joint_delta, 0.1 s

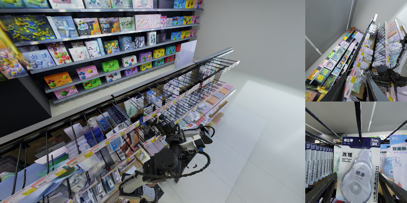R joints 42 71 51 57 30 -21, 323 -49 469, 85 10 52, 11 -99 1, 92. L joints -128 69 121 -32 -68 78, 26 12 637, 51 -85 13, -38 -36 -86, 45. Camera -133 322 1082, 58 -51 -64, -66 -75 0

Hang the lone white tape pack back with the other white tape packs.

R587418428542587422501 L500500500500500500501
